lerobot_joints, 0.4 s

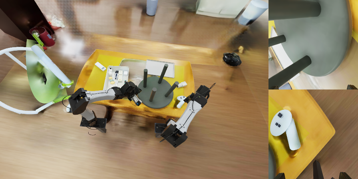R joints -36 55 59 -70 7 14, 154 -448 636, 25 -34 -91, -79 -62 1, 64. L joints -55 89 55 -11 0 90, 244 -39 567, 41 -58 -70, -40 58 -71, 79. Camera -198 -32 1433, 48 2 -88, 8 -100 2
{"right_j1.pos": -36.4, "right_j2.pos": 54.9, "right_j3.pos": 59.4, "right_j4.pos": -70.5, "right_j5.pos": 7.2, "right_j6.pos": 14.1, "right_grip.pos": 69, "left_j1.pos": -55.4, "left_j2.pos": 88.9, "left_j3.pos": 55.3, "left_j4.pos": -10.9, "left_j5.pos": -0.2, "left_j6.pos": 90.0, "left_grip.pos": 86}

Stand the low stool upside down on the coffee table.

{"right_j1.pos": -36.4, "right_j2.pos": 54.9, "right_j3.pos": 59.4, "right_j4.pos": -70.5, "right_j5.pos": 7.2, "right_j6.pos": 14.1, "right_grip.pos": 70, "left_j1.pos": -55.1, "left_j2.pos": 83.3, "left_j3.pos": 56.4, "left_j4.pos": -26.2, "left_j5.pos": 0.3, "left_j6.pos": 90.0, "left_grip.pos": 86}
